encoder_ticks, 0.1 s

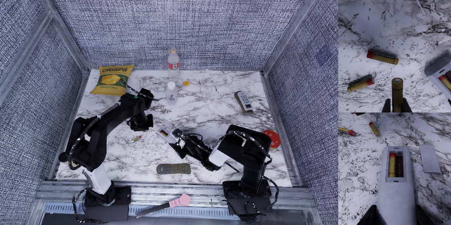R joints 54 108 22 56 6 4, 243 -3 15, 59 63 -50, 73 -68 0, 44. L joints -28 106 76 -58 4 -30, 293 139 69, -2 -7 -100, 4 -100 7, 9. Camera -100 20 882, 51 0 -86, -5 -100 -3
2659,3278,2298,2681,2112,2098,44,1735,3252,2908,1385,2093,1712,9

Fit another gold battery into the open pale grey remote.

2659,3278,2298,2681,2112,2098,20,1666,3361,3076,1287,2174,1278,0
